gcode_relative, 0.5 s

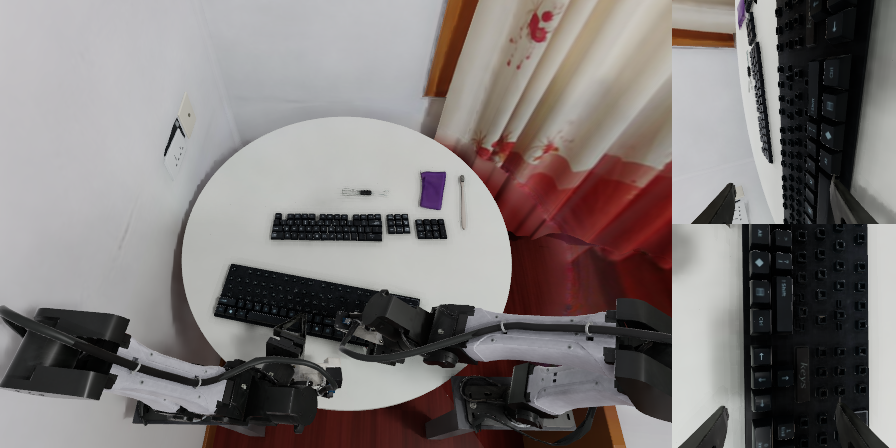R 132 -29 58, 31 40 -86, 95 -19 26, 69. L 129 112 68, 85 -33 -40, -39 10 -91, 61. Camera -105 40 871, 51 1 -86, 1 -100 0

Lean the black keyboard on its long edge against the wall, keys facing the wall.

T1 G91 G1 X-0.8 Y14.0 Z-18.1 A0.0 B0.1 C0.6 S68.2
T2 G91 G1 X0.0 Y0.0 Z0.0 A-0.1 B-0.1 C0.0 S59.9
